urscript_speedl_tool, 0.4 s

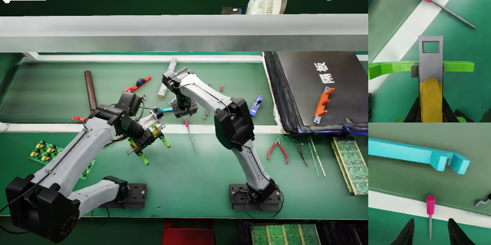R -5 715 327, 5 99 -13, 95 -1 30, 46. L -147 653 202, 33 94 2, 63 -21 -75, 26. Camera 773, -1 92 38, 100 2 0

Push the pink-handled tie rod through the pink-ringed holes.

speedl(in_tool([0.015, -0.007, 0.063, 0.02, 0.05, -0.01]), a=5) # right
rq_move(162) # right
speedl(in_tool([0.000, 0.000, 0.000, 0.00, 0.00, 0.00]), a=5) # left
rq_move(255) # left
